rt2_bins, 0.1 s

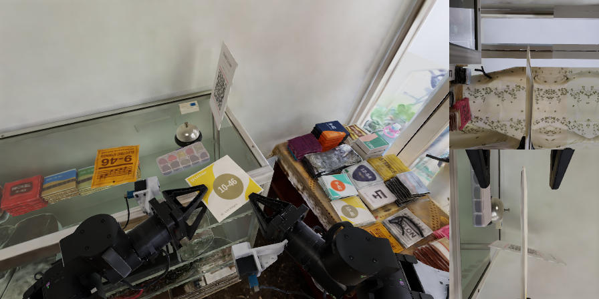R 161 -7 476, 78 62 -1, 0 1 100, 3. L 168 97 473, 65 -76 -1, 2 0 100, 53. Camera -70 59 862, 69 -2 -73, -3 -100 0

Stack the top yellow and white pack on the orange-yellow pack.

0 128 128 128 128 128 128 255 128 128 128 128 128 128 111
